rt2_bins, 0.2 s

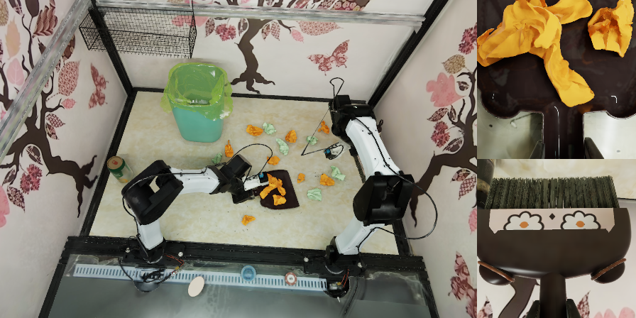R 341 -395 227, 12 -72 -68, 99 15 1, 21. L 234 -16 27, 13 -54 -83, -97 -25 1, 29. Camera -177 28 983, 51 1 -86, 5 -100 2

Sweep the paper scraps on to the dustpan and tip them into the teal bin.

0 144 125 127 155 125 108 255 139 143 163 115 126 140 255
